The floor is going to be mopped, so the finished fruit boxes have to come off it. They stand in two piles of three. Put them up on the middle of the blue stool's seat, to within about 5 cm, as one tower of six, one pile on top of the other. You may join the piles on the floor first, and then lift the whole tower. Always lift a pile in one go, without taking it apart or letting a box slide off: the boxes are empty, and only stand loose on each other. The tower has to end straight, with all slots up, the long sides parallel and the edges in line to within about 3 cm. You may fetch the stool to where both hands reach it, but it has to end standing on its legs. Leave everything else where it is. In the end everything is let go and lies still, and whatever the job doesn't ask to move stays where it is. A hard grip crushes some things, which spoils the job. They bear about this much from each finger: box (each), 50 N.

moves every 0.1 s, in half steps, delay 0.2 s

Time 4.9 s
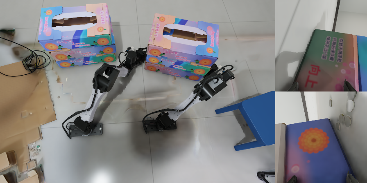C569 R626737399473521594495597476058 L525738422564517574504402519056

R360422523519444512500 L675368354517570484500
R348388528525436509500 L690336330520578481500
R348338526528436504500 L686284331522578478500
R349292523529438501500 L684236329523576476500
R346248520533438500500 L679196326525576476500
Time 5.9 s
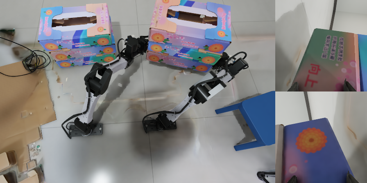C569 R626698399473522594494597475058 L525701422564518575504402520056

R232240506525430502500 L553222325523574482500
R210234501527430502500 L533224328525572484500
R202258490527430502500 L523248328525570484500
R199284481525430502500 L523274330523572486500
R207346477520432506500 L529340337518572488500
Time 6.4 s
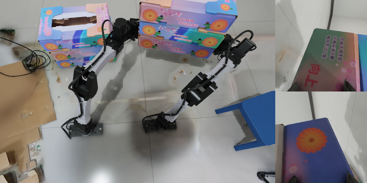C569 R605665404468522592495597476058 L503668422560518578503402520056

R215396477516432508500 L537392343514574490500
R218430474514432509500 L540420347514574490500
R223450469510432508500 L543434350513574493500
R224452465510434508500 L545436354515576492500
R225446456512434507500 L547430359517576492500
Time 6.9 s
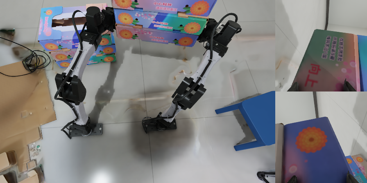C569 R576654410460521589497597476058 L474657421554518583502402519056

R226440452514434507500 L547424361519576491500
R229440447514434507500 L552422364519576491500
R232448453512434507500 L556418372521576493500
R235458458511432510500 L560414379521576495500
R234458452511432510500 L561422391519574495500
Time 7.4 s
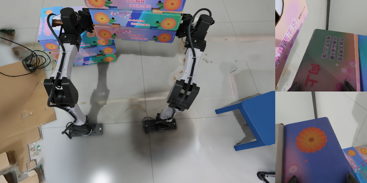C569 R548654416455521587499597476058 L445657420548517586500402519056

R233456448509432510500 L563428401519574495500
R232460446507432511500 L564428407520574497500
R232460444507430511500 L568424414520576497500
R231460440507430511500 L572422423520576499500
R230464435504430509500 L574426431520576499500
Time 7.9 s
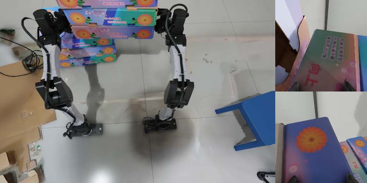C569 R516652422448519583501597478058 L413656418540516590499402518056

R227466431504430509500 L575426437520576499500
R225466423504428509500 L577424445520576499500
R223466416502428510500 L579422451521574501500
R219466408502426510500 L582422456523574501500
R226466401504426509500 L591420460523574501500
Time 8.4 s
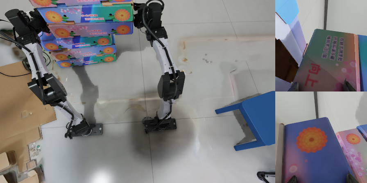C569 R491652427443519580502597478058 L388655416535517592498402518056

R232468393502426510500 L601418466523574501500
R255470385500426510500 L625418470521576501500
R274472379500428510500 L644418474521576501500
R302476374500430510500 L673420477521578501500
R321476370502430510500 L690422480521580501500
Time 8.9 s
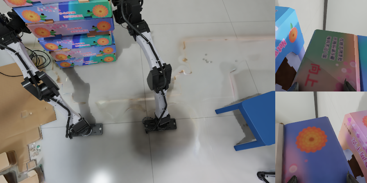C569 R467651431438519576504598478058 L365655415529516594497402518056

R334508379498432509500 L708452494516580498500
R338538388494432508500 L716482508513580493500
R338554397493430506500 L716502519511580493500
R339564400493430506500 L717514523508580492500
R342538389498430509500 L723484511514580497500
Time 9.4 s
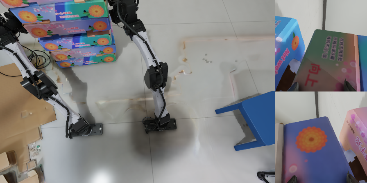C569 R464656434438519576504598478058 L362659417529516594496402518056

R345518374500430508500 L726466498516580498500
R371534399493444504500 L681482502509564496500
R397552430488458501500 L640500510503548493500
R441536459490476500500 L596492508503530495500
R483524488494492499500 L553490508503514497500
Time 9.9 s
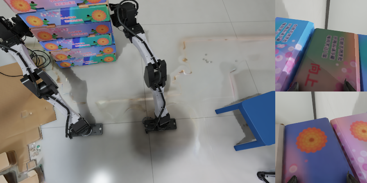C569 R465665438439521576504597476058 L363668420530517594496402519056

R515506501498498499500 L504484499502508500500
R546490514502504500500 L453482493502500500500
R544490512 L457480494
R535492508 L473490492
R528492506 L492498494
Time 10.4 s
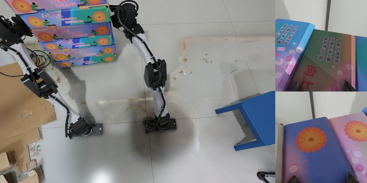C569 R466667438437522575503597475058 L359667421530517594496402519056

R519492502 L508498500
R519494502 L508498500
R521494503 L508500500
R519494502 L506500501
R516494500 L506500501
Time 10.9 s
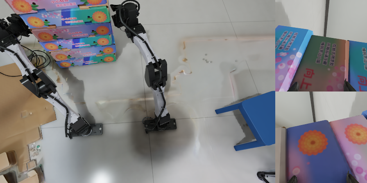C569 R467666439438521575503597475058 L357667420530516594496402518056

R512492497 L504500501
R507488496 L504500501
R505484495
R505482495
R503486495
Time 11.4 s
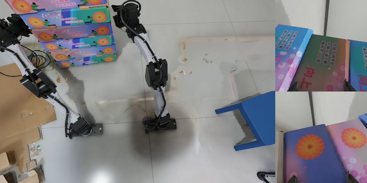C569 R468667439438522576504597475058 L358667420530516594496402518056

R502496500
R500504502
R501508504
R501508504
R500508502
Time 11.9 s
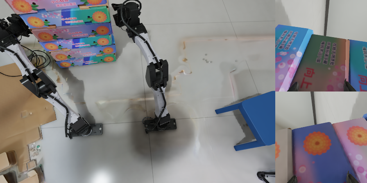C569 R469665439438521576503597476058 L358667420530516594496402518056

R499508502
R499508502
R499504502
R499504502
R499504502
R523504484495504497500
R548502468490510494500
R581494444486518493500
R604468426490524494500
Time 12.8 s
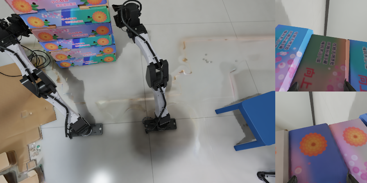C569 R471669437440526576505596471058 L358667420530516594496402518056

R620458410493528497507
R627464404493530497507
R629482402489532498506
R627494404489532498500
R628500406490534500505
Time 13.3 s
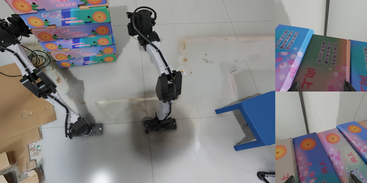C569 R496665418456535583504593463065 L358667420531516594496402519056

R628500406492536502500
R626500406494536501505
R626502406494536501500
R626504406496538501505
R623506405498540500500
